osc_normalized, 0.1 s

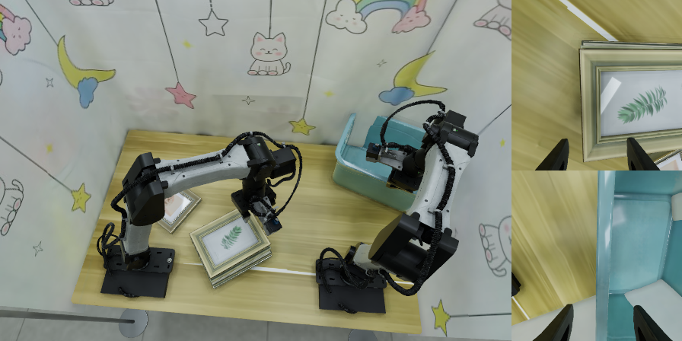R 231 -391 206, 18 11 -98, 92 -37 13, 54. L 118 -19 139, -29 -1 -96, -54 83 15, 49. Camera -162 -40 955, 46 3 -89, 7 -100 1

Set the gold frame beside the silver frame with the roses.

[0.000, 0.000, 0.000, 0.000, 0.000, 0.000, -0.15, 0.001, -0.005, -0.065, 0.000, 0.000, 0.000, -0.06]
